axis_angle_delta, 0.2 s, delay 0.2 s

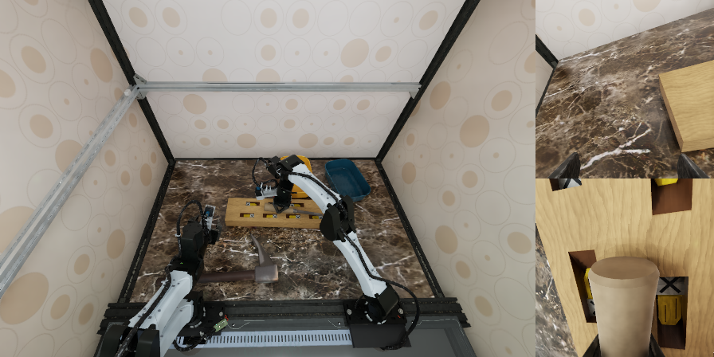R 377 6 81, -14 14 -98, 98 -15 -16, 32. L 299 286 129, 92 -1 -39, -12 -95 -27, 73. Camera -127 72 886, 64 -2 -77, -2 -100 1

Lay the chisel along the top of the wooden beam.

right position: 0.1 0.0 1.3; rotation: -0.20 -0.96 -0.21 3.0; gripper: 4.7
left position: -4.9 -4.1 -1.4; rotation: 0.37 0.63 -0.69 25.1; gripper: 6.2
